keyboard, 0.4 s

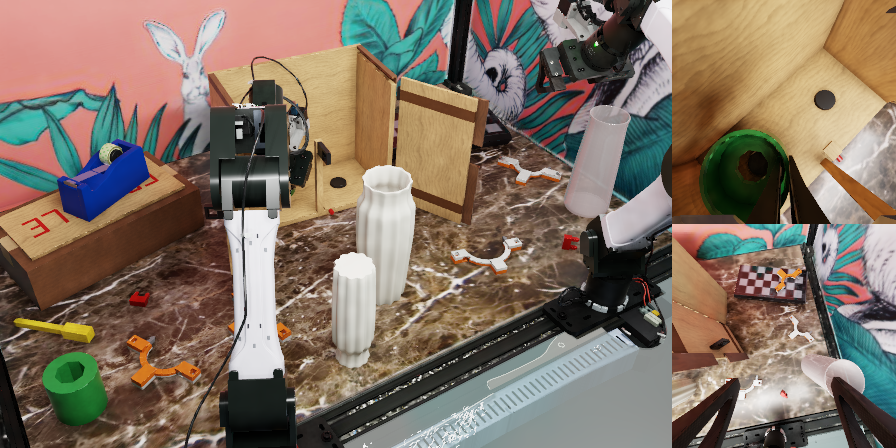R 376 523 1035, -20 80 56, 94 0 34, 97. L -81 737 1062, 18 81 56, 95 1 -32, 8. Camera 797, 0 62 78, 100 0 0

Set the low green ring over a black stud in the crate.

L> r3 x8
